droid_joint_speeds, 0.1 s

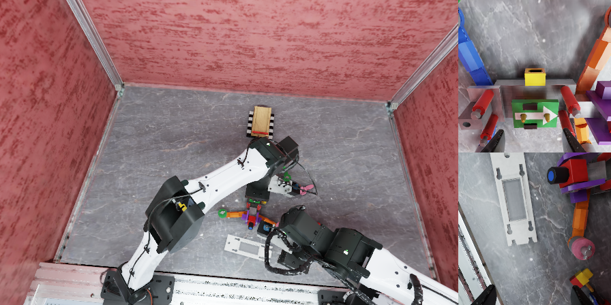R joints 57 68 49 -53 -3 -14, 130 -94 112, 13 28 -95, 94 -33 3, 61. L joints -47 127 112 -74 2 49, 291 -18 79, -2 -2 -100, -99 12 1, 49. Camera 25 54 827, 47 3 -88, 8 -100 1

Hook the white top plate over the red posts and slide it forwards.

[0.18, 0.71, 0.06, 0.40, -0.04, -0.03, 0.35, 0.00, 0.00, -0.01, 0.00, 0.00, 0.00, 0.50]
